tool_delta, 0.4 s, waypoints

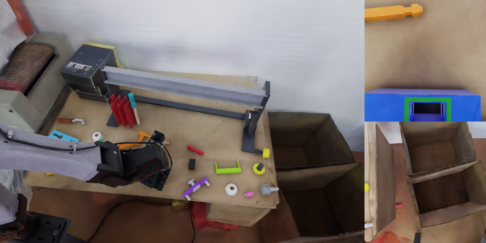R 451 361 250, 8 86 50, 99 -1 -15, 92. L -91 655 292, 24 86 46, 88 1 -47, 92. Camera 673, 0 81 58, 100 0 0

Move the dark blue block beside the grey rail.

L496498501499498500500
